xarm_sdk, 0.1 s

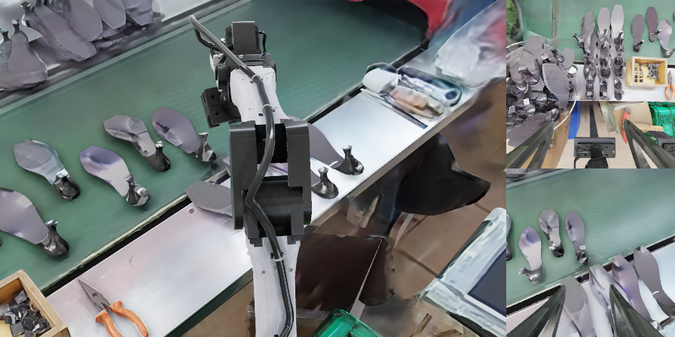R 463 -559 182, 57 -25 -78, -40 -92 1, 57. L 273 272 339, 49 -1 -87, 1 -100 2, 92. Camera -192 16 878, 51 -51 -69, -69 -72 1
right.set_servo_cartesian([463.3, -558.9, 181.8, 179.5, -38.8, -23.1])
right.set_gripper_position(531)
left.set_servo_cartesian([273.3, 271.5, 339.1, 178.9, -29.2, 1.0])
left.set_gripper_position(850)

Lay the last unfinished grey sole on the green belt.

finish()
